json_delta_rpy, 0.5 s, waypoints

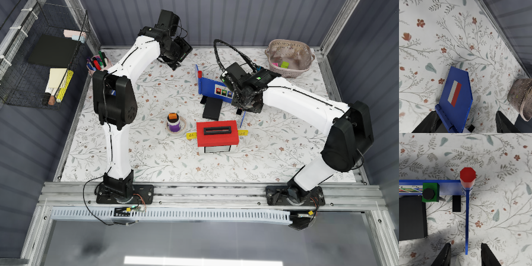R 302 -139 153, 50 -18 -85, -34 -94 0, 29. L 509 101 169, 49 -33 -81, 47 -67 57, 60. Camera -196 23 840, 47 2 -88, 1 -100 -1

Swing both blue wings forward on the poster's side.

{"right": {"position": {"x": 6.1, "y": -4.6, "z": -14.5}, "rotation": {"roll": -0.4, "pitch": 0.3, "yaw": 0.0}, "grip": 0.33}, "left": {"position": {"x": 2.2, "y": 1.0, "z": -7.6}, "rotation": {"roll": 0.4, "pitch": 0.4, "yaw": 0.4}}}
